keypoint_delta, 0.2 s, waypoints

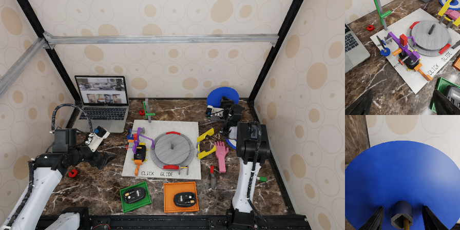R 291 754 733, -5 14 99, 0 -99 14, 56. L -277 689 390, 51 67 54, 73 0 -68, 90. Camera 879, 0 76 65, 100 0 0

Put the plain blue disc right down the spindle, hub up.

R500500500500460506500540494 L500500500
